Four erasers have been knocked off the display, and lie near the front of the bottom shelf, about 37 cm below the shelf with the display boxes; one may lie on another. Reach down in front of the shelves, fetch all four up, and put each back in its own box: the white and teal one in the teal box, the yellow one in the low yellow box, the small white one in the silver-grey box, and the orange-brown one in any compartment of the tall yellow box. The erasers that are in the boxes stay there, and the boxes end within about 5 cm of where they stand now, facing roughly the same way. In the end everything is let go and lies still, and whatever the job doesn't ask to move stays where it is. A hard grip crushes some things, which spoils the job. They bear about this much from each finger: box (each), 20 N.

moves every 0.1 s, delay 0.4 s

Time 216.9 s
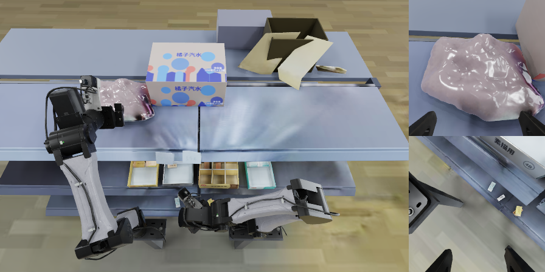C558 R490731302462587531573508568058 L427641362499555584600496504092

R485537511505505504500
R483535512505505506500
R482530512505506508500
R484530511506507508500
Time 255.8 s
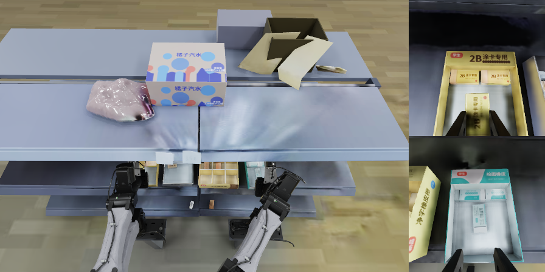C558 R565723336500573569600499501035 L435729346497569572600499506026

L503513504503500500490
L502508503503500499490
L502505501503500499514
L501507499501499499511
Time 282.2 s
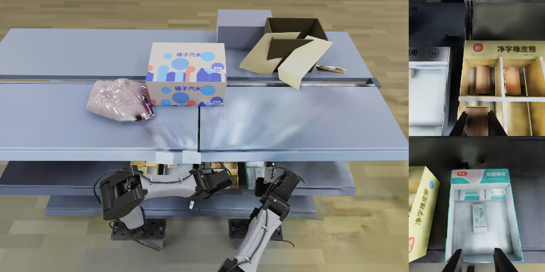C558 R565723336500573569600499501034 L503725344501574568600498501022

L500506499
L499508499
L498511498
L497514498
L496517498498500503490
L494521498498500504490
L493521497498500505490
L492524497498500506490
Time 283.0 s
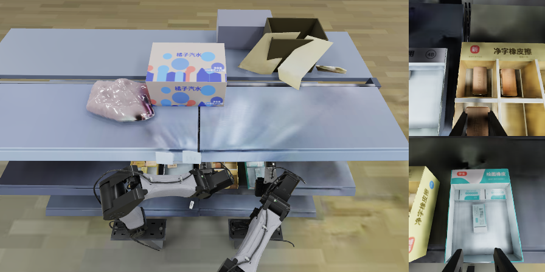C558 R565723336500573569600499501034 L505724344503573568600495501022

L490527497497500506490
L490526497497500506490
L490526497497500506490
L490526497497500506490
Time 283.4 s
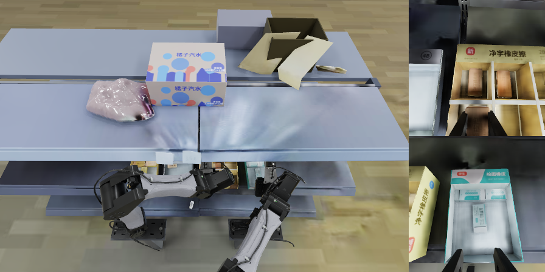C558 R565723336500573569600499501034 L506724345504572569600493501022

L489525497497500506490
L489524497497500507490
L489521497497500507490
L489521497497500506490
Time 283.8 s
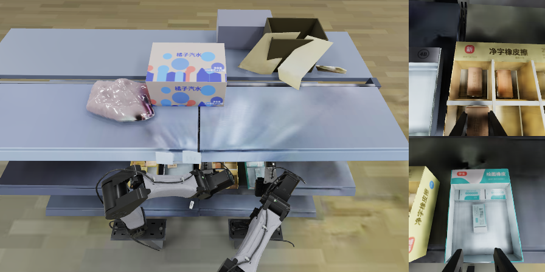C558 R565723336500573569600499501034 L507726345505572569600492501022

L489519497497500506490
L489519497497500506490
L490517496497500506490
L494511497498501504490
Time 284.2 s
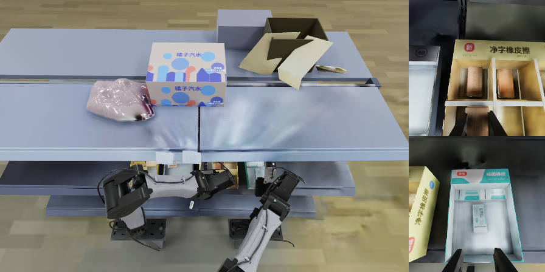C558 R565723336500573569600499501034 L507728345504572569600493501022

L497506498
L499503499
hold
hold
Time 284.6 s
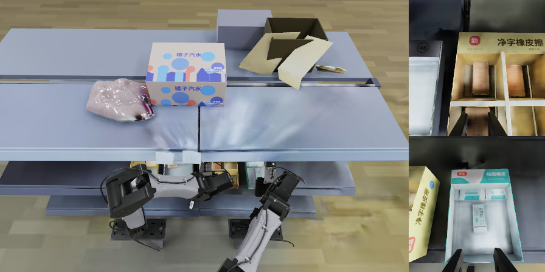C558 R565723336500573569600499501034 L504732344501573568600498501022

hold
L501500499499501500514
L500501499499500500506
hold
L499501499
L499501499
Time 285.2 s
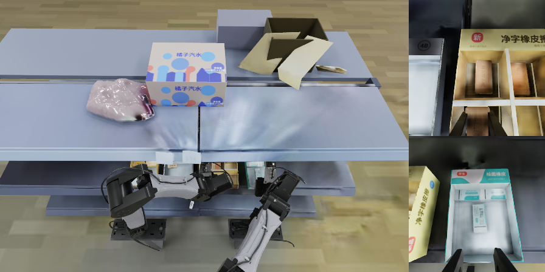C558 R565723336500573569600499501034 L504732344501573568600498501022

L499501499
L499495498
L499489497500500501500
L500482497501500500500
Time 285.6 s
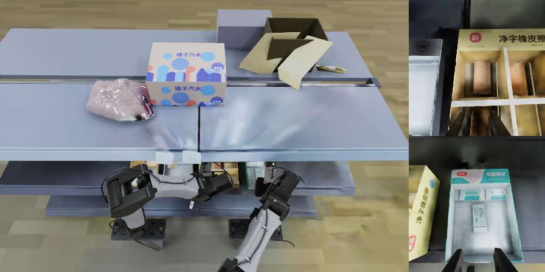C558 R565723336500573569600499501034 L504732344501573568600498501027

L499474496502499500500
L499465497504499499500
L501456498506498498500
L496464487502496498500
L489475475497493498500
L480487464492491500500
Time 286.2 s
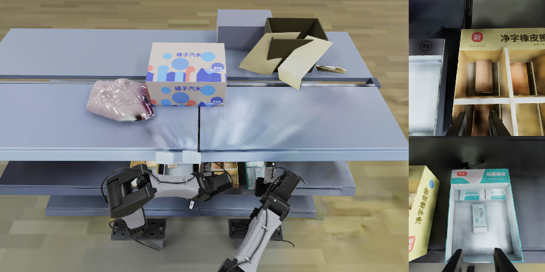C558 R565723336500573569600499501034 L503730343499574567600500501026

L482490472493491500500
L488492469490492498535
L493493464488492495535
L496496455486493494518
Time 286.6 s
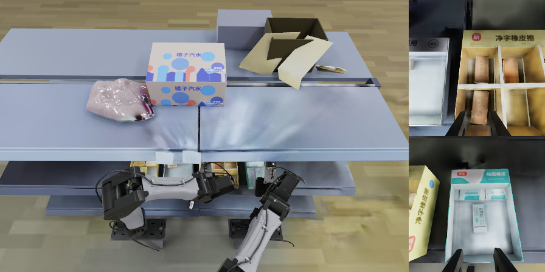C558 R565723336500573569600499501034 L503726337498576565600500503026

L497494463488494495500
L497498464487494496500
L498503463486494496500
L498508458484495497500
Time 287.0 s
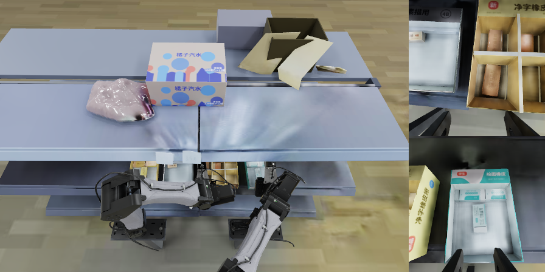C558 R565723336500573569600499501034 L500728326495583556600500508061

L498506467488496498500
L495512469487496500500
L492520468485496501500
L492527463483497502500
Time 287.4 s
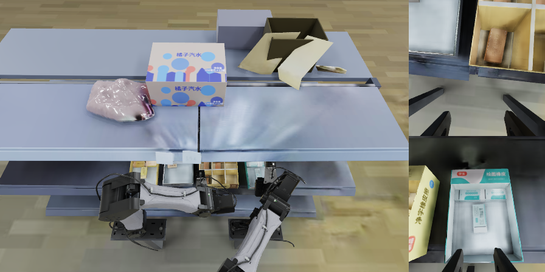C558 R565723336500573569600499501034 L502730315497590544599498512061

L493534463482498502500
L498536463481498500500
L500536465481497499500
L500538469482498498500
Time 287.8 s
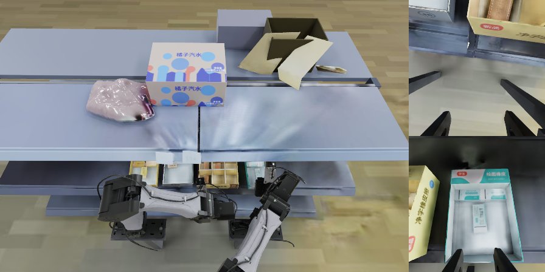C558 R565723336500573569600499501034 L502734308497594533599498514061

L501540471483498497500
L501541474484499497500
L502542480487499497500
L503542485490499496500
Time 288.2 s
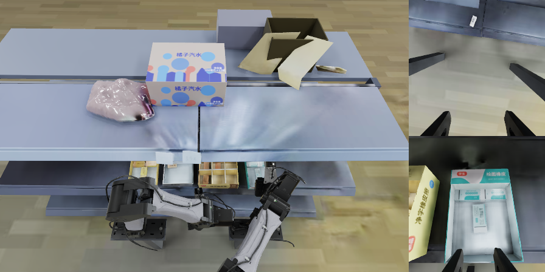C558 R565723336500573569600499501034 L499747297494599515599503516061

L502543489493499496500
L504529492495500496500
L504529498499501496500
L503531504502502496500
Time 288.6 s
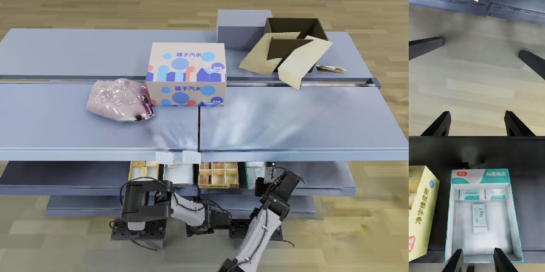C558 R565723336500573569600499501034 L497761292493600502599506516061

L496539508505503498500
L494532509506504499500
L499528518510505497500
L503528526513506496500
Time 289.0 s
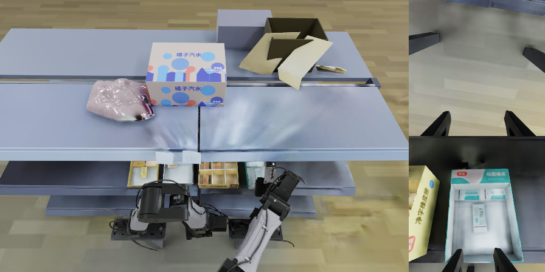C558 R565723336500573569600499501034 L497770291495600500599505516061

L500533532516506497500
L498525528514505498500
L501522532516505497500
L504522536518506496500
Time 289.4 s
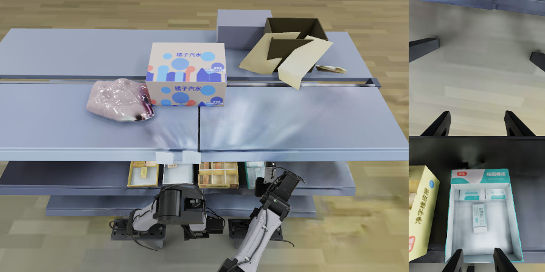C558 R565723336500573569600499501034 L494783293494600505599505512061

L501527542520506496500
L502518534516504497500
L508515536518505495500
L513515540521506494500
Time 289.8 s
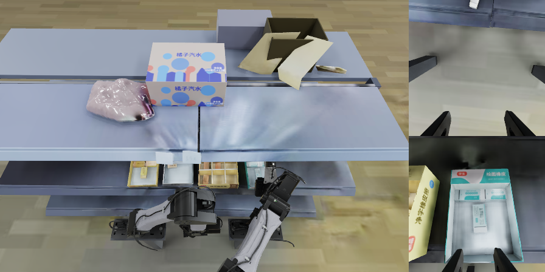C558 R565723336500573569600499501034 L492792300495598517600503509061

L509518540521506495500
L506519544523506496500
L508517547526506494500
L511512541523505494500
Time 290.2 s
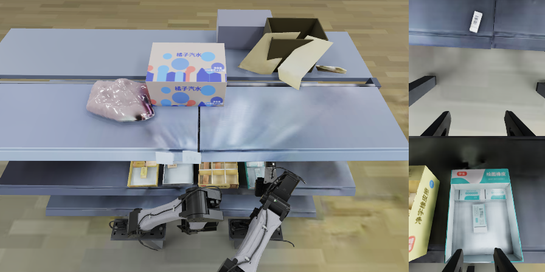C558 R565723336500573569600499501034 L490799308496596528600502506061

L510510541525506494500
L512509544527507493500
L506513545529506494500
L502512543529505495500
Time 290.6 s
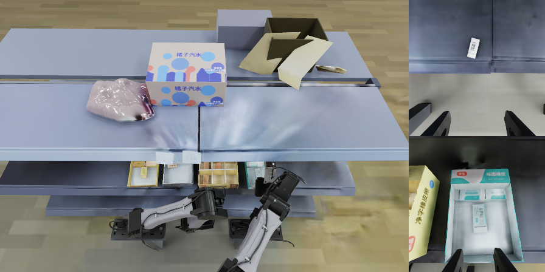C558 R565723336500573569600499501034 L489808318500590544600500501061

L505503533524504496500
L509499528522504495500
L509498525520503495500
L504501523518502496500
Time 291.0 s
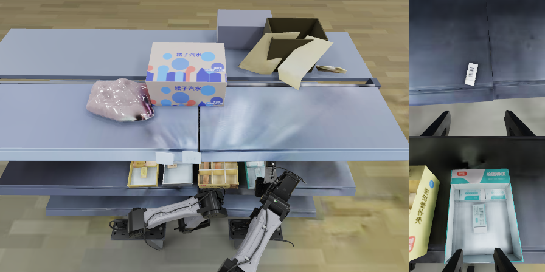C558 R565723336500573569600499501034 L486818329505578562600499494061

L499500519516500498500
L500497517515500498500
L503496515514500497500
L502496514513499497500
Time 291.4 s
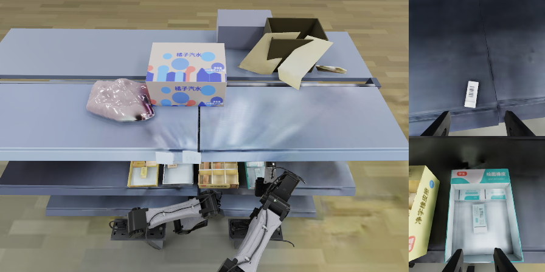C558 R565723336500573569600499501034 L487822334511568573599497488061

L500497513512499498500
L500496513512499497500
L499496512511498497500
L500493511509498498500
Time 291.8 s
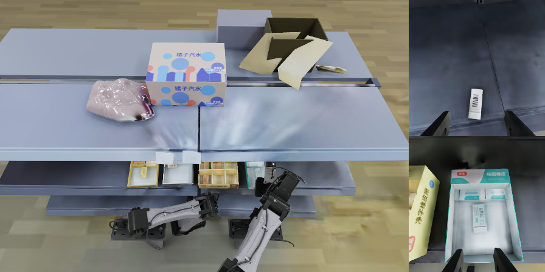C558 R565723336500573569600499501034 L486825336513562578599498485061

L501491509508498498500
L503490509507497497500
L503491508506497497500
L501492507506497498500
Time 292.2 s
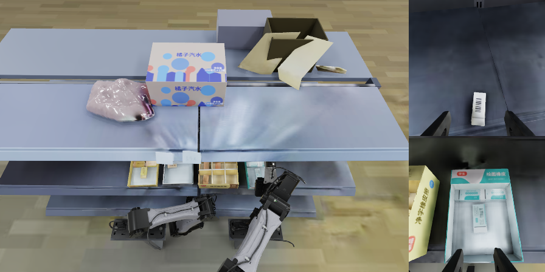C558 R565723336500573569600499501034 L484827337514558581599499484061

L501492507505497498500
L500493506505498499500
L500496504503498499500
L500498503
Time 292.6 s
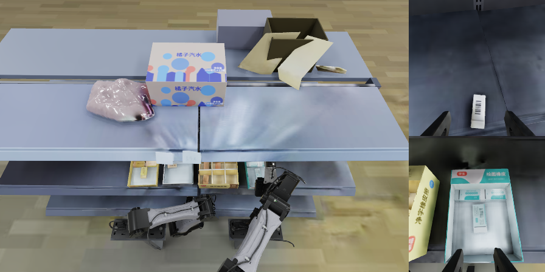C558 R565723336500573569600499501034 L485826338514556582599498484061

hold
hold
hold
hold
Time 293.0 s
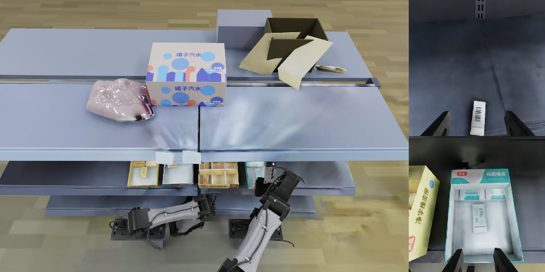C558 R565723336500573569600499501034 L485825339514553584599498486061

hold
L500506500
L501512501501500500500
L501516501
L500517501502500501500
L498511501
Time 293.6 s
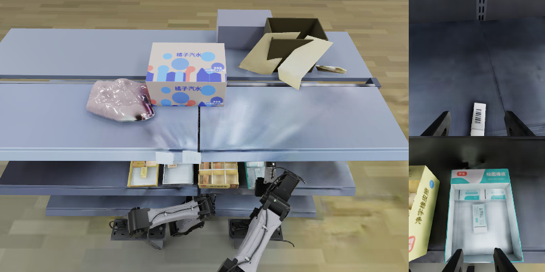C558 R565723336500573569600499501034 L485825340513552584599497486061

L498510501
L498510500
L498510501
L497510500
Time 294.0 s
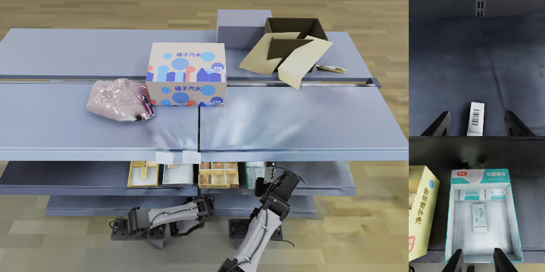C558 R565723336500573569600499501034 L486830340514550585599495486061

L495511500500500503500
L496511500500500503500
L496510499500500504500
L496509499500500504500
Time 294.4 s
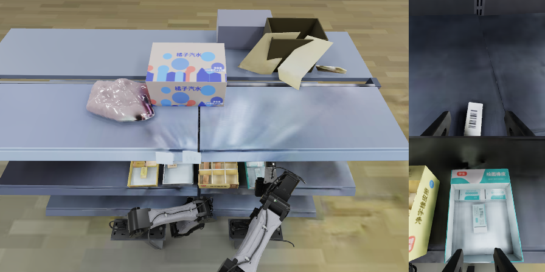C558 R565723336500573569600499501034 L487832341515549586599495486061

L497507499500500504500
L495506499499500504500
L494504498499500504500
L495504498499500504500
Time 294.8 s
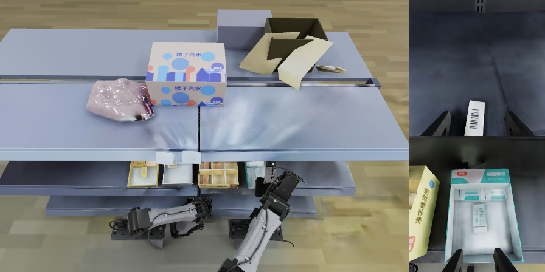C558 R565723336500573569600499501034 L487834341515548586599494486061

L495504498499500504500
L495504498499500504500
L496503498499500503500
L497502499
L499501499
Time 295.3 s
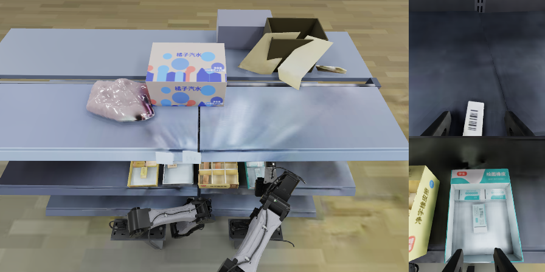C558 R565723336500573569600499501034 L487835341515548587599494487061

hold
hold
hold
hold
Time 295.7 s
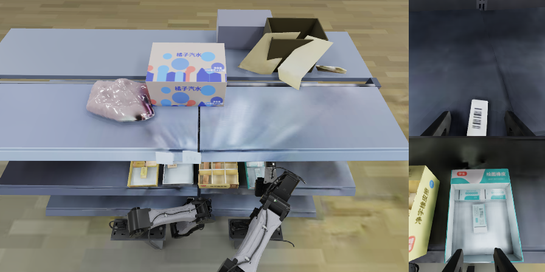C558 R565723336500573569600499501034 L486835341513549586599497487061

hold
L500501499499501500460
L500501499499501500460
L501500499499501500460
L502500499499501499478
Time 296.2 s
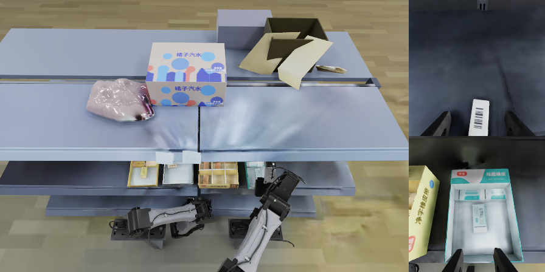C558 R565723336500573569600499501034 L486835341513549586599497487061

L502500499499501499483
L502500499499501499483
L502500499499501499483
L503487498498502500490
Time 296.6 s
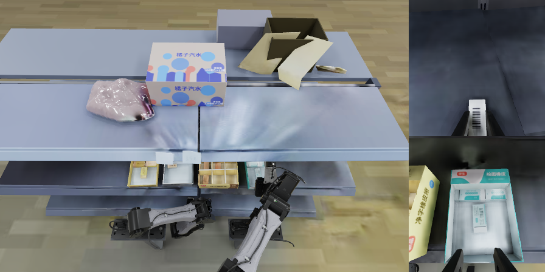C558 R565723336500573569600499501034 L485836341512549587599498487018

L503473496496502500490
L510464493490505503490
L527459494486506502490
L538464492483508501490
L535471487481508503490
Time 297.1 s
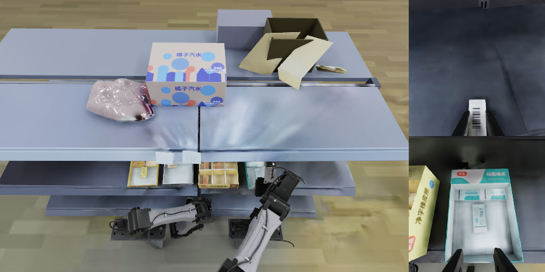C558 R565723336500573569600499501034 L481834339510552584599503486018

L524479480480509506490
L515483474479510509490
L512483468479510510490
L514481464478511509490
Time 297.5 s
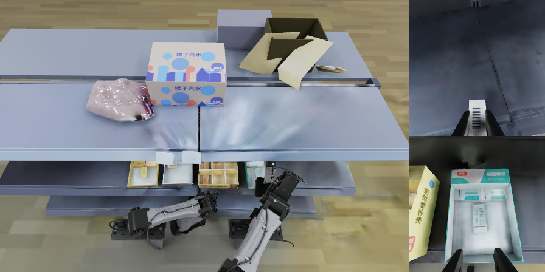C558 R565723336500573569600499501034 L488821336515565575597504478018

L515476458478511509490
L513472455478510509490
L510465451480510508490
L505461449481510508490
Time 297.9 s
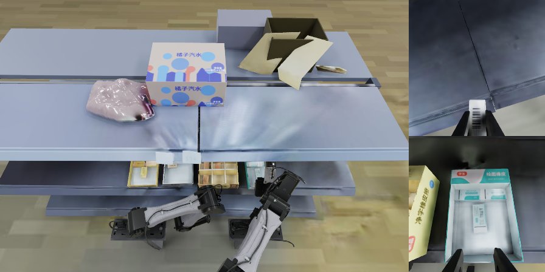C558 R565723336500573569600499501034 L492815328515580558594506467018

L499455453484508508490
L497451457487506508490
L494445468491504507490
L491441477495502506490
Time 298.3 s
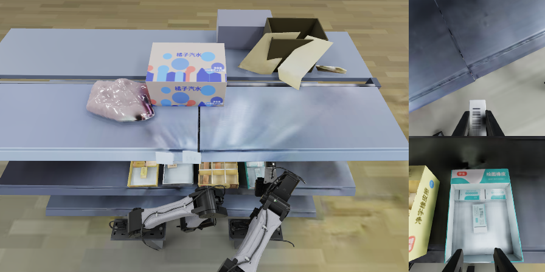C558 R565723336500573569600499501034 L498803314518590539588503453018

L485438491499498506490
L481437499502495505490
L479437507505493505490
L477437513508491504490
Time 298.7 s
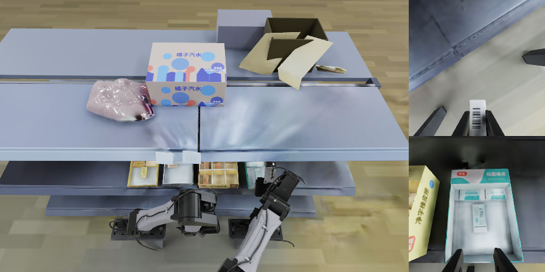C558 R565723336500573569600499501034 L500785303519594528584499446018

L474438520511489504490
L472438526514488504490
L471439533516486503490
L474438538517485501490
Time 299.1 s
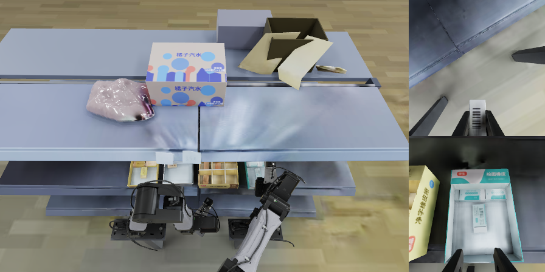C558 R565723336500573569600499501034 L499764303521593529587496450018

L477437545518483499490
L478437549518482497490
L477443554519482496490
L477448557519482496490
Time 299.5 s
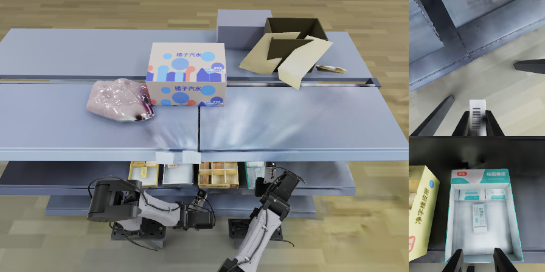C558 R565723336500573569600499501034 L493750307518591538591499458018

L478459556519483497490
L482467551517485497490
L487472545516488497490
L494475534513492497490
